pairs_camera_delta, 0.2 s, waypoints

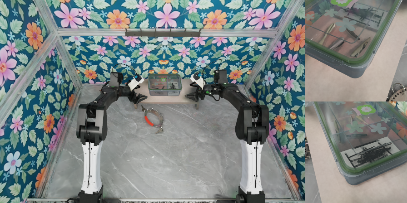R 212 -65 1017, -80 0 60, 42 -72 56, 92. L -62 -55 1021, 77 -1 64, 47 69 -56, 90. Camera 886, 0 -63 -78

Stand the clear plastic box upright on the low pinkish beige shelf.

R: position x=+27 y=+7 z=-2 rotation rx=-3.6 ry=+3.0 rz=+1.7 grip=+1 | L: position x=-13 y=+4 z=-9 rotation rx=-1.6 ry=-1.6 rz=-0.5 grip=+2
